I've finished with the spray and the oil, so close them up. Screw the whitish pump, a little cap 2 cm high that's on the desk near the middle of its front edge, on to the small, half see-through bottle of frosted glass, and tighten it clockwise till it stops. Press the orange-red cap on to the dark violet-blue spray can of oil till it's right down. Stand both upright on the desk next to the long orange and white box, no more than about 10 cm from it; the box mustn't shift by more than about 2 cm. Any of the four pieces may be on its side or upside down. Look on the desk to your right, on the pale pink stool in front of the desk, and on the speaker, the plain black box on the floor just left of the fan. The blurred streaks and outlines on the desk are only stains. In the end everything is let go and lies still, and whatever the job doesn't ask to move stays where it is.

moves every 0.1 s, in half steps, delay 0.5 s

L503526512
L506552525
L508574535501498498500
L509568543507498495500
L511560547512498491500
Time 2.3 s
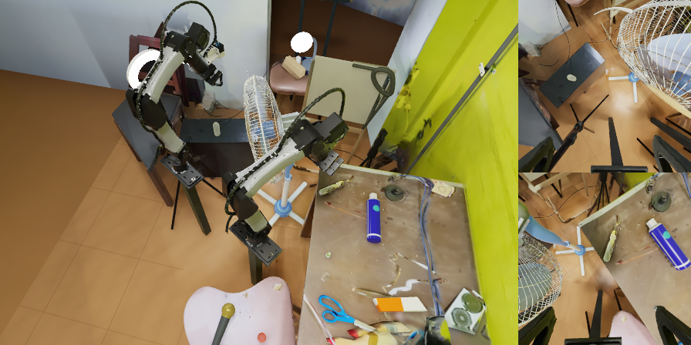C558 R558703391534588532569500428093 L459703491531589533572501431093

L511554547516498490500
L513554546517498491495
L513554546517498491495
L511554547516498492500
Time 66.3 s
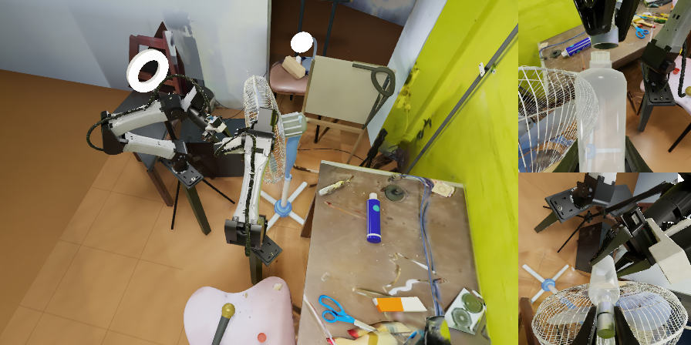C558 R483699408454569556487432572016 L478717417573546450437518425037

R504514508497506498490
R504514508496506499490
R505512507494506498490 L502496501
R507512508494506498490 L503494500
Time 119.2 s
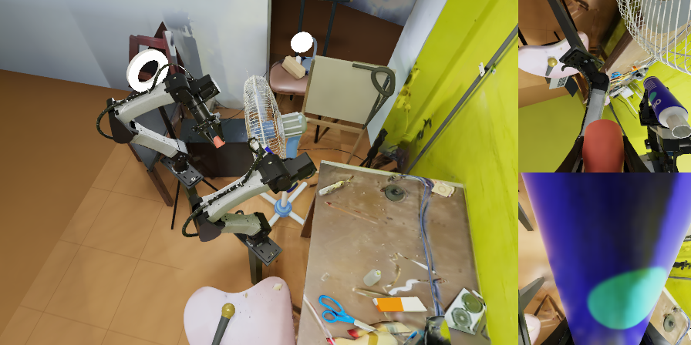C558 R518718389500579562575459551049 L470711415551561439586455526034

R440552499480494535490 L511508489498502499490
R459540501483500528490 L513510490
R470534502484500523490 L515516491
R479530501486504517490 L513518493
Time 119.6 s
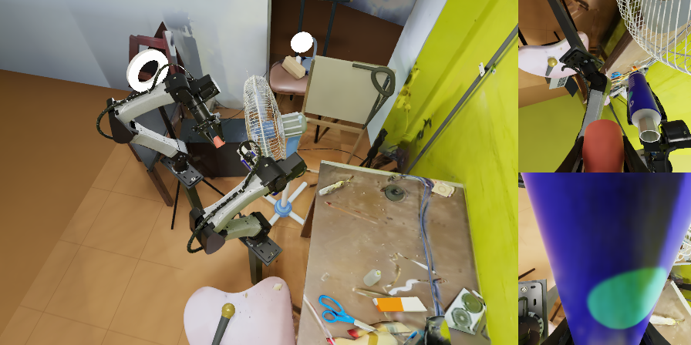C558 R505727389479581554572476564049 L470711415551561439586455526034

R478528498486502514490 L513518493
R478524498489502511490 L511516496499498502490
R481518498491502511490 L510514497
R484516500493502509490 L507514498
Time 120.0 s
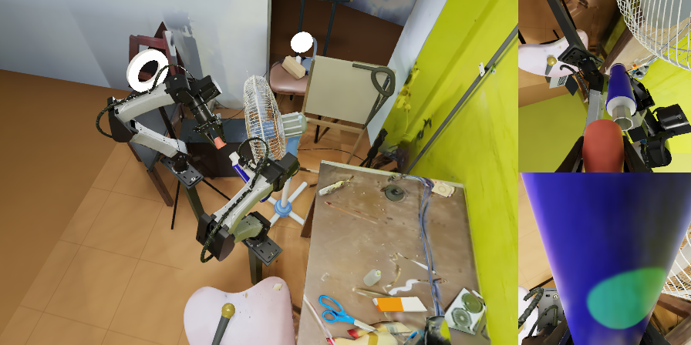C558 R497735387464583542571495570049 L471711413550560438586455525034

R484514500495502509490 L508516493
R484512500495502509490 L509518492499500502490
R484512498495502509490 L512518491
R486508499497502508490 L511516493
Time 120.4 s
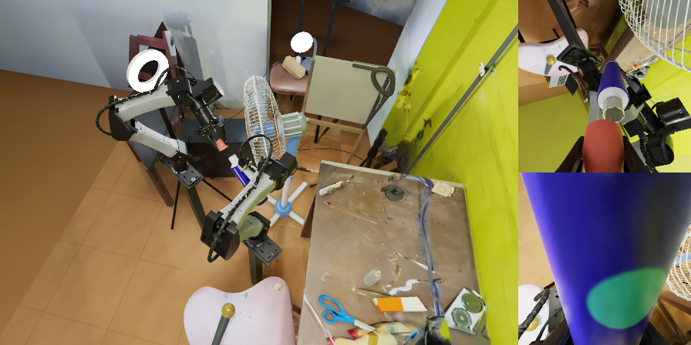C558 R495739387460585535571505570049 L473712412550560438586456526034

R486506499498500506490 L510514497
R487500500 L506512499
R489500501 L504510501
R490498500 L502510501
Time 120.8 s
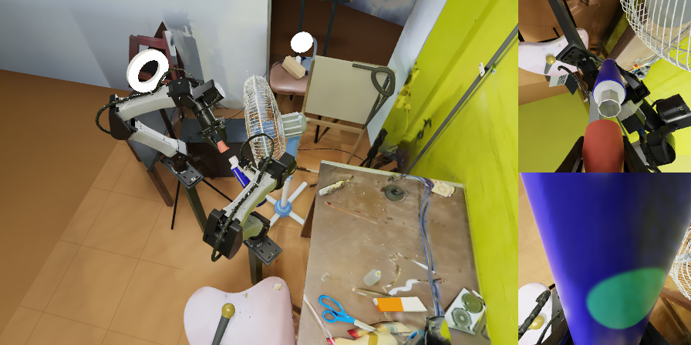C558 R495742386458585531571509570049 L474713410549560437586456526034

R489498501503502505490 L502512501
R490498500 L502512501
R492496501 L500510500
R492494504
